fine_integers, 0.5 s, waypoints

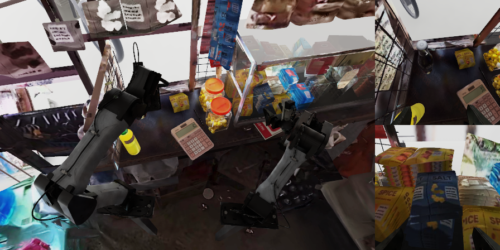R 469 -356 58, 90 43 -11, 43 -90 0, 81. L 296 172 297, 68 15 -72, 20 -98 -1, 64. Camera -168 -7 919, 51 3 -86, 8 -100 1
46924,-35638,5802,-20939,-4684,-18684,8064,29614,17198,29701,-28202,-2722,-11443,6423

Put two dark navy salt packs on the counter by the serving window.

50599,-33401,6170,-20901,-4698,-18645,7966,29604,17203,29703,-28199,-2719,-11426,6452
